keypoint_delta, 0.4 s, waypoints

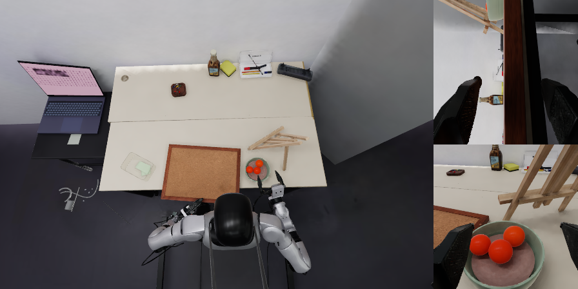R 221 963 185, -25 9 97, 97 0 25, 81. L -96 1086 81, 76 1 66, -1 100 0, 54. Camera 1096, -2 94 33, 100 2 0

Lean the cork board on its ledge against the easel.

R500500500496500499505500501 L510501521497459502496543502
